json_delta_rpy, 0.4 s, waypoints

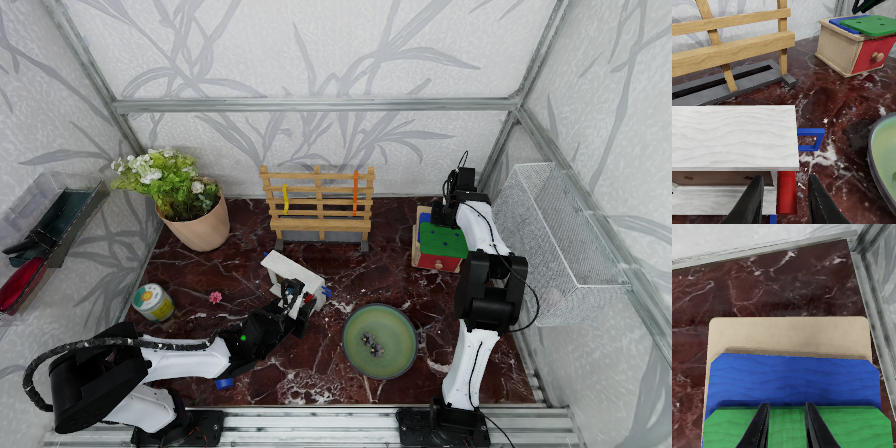R 521 -383 144, 52 -8 -85, -17 -99 -1, 23. L 271 16 119, 78 -49 -38, -53 -85 0, 30. Camera -111 -71 898, 63 1 -78, 0 -100 -1

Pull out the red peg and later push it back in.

{"right": {"position": {"x": -6.2, "y": -1.3, "z": 23.2}, "rotation": {"roll": -0.7, "pitch": -1.9, "yaw": 0.0}, "grip": 0.24}, "left": {"position": {"x": -0.2, "y": -0.3, "z": -0.1}, "rotation": {"roll": 0.0, "pitch": 0.1, "yaw": -0.2}}}
